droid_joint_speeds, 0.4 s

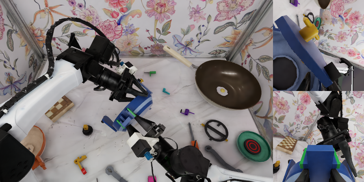R joints 63 76 24 63 16 -37, 213 18 263, 67 71 20, 53 -65 54, 30. L joints -27 107 101 -59 62 -40, 297 -15 263, -23 -88 -43, 9 -46 89, 28. Camera 8 8 696, 58 -1 -81, 0 -100 1

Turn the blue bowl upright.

[0.00, 0.00, 0.00, 0.00, 0.00, 0.00, 1.00, 0.00, 0.00, 0.01, 0.00, 0.00, 0.00, 0.71]
